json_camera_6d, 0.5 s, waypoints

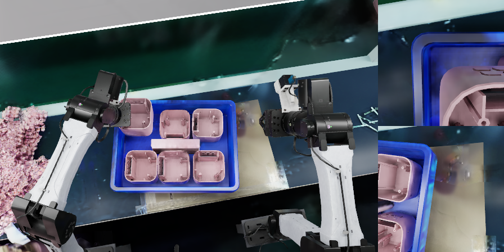R 225 -15 838, -26 -7 96, 97 -7 25, 59. L -208 -30 932, 4 1 100, 100 -2 -4, 3. Camera 1051, 0 -31 -95
{"right": {"position": [0.225, -0.015, 0.838], "rotation": [-0.046, -0.995, -0.085, 0.965, -0.066, 0.252], "gripper": 0.059}, "left": {"position": [-0.208, -0.030, 0.932], "rotation": [-0.020, -1.000, 0.013, 0.999, -0.021, -0.041], "gripper": 0.003}}

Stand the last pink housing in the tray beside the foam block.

{"right": {"position": [0.222, -0.017, 0.836], "rotation": [-0.055, -0.994, -0.092, 0.958, -0.079, 0.276], "gripper": 0.060}, "left": {"position": [-0.206, -0.034, 0.928], "rotation": [-0.024, -1.000, -0.008, 0.998, -0.023, -0.053], "gripper": 0.000}}
